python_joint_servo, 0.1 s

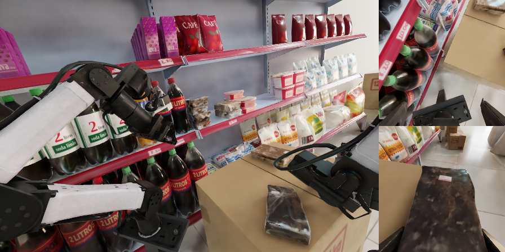R joints 49 84 18 -5 63 66, 245 -244 449, 78 -46 -43, -49 -87 3, 88. L joints -18 36 66 -85 0 0, 120 263 657, 55 -17 -82, -30 -95 0, 92. Camera -252 -8 827, 87 40 -30, 36 -92 -18
right.servo_j([0.863, 1.462, 0.320, -0.081, 1.097, 1.144])
right.gripper.move(0.088)
left.servo_j([-0.321, 0.621, 1.145, -1.489, -0.007, -0.008])
left.gripper.move(0.092)

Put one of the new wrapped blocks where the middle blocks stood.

right.servo_j([0.853, 1.459, 0.304, -0.056, 1.100, 1.135])
right.gripper.move(0.089)
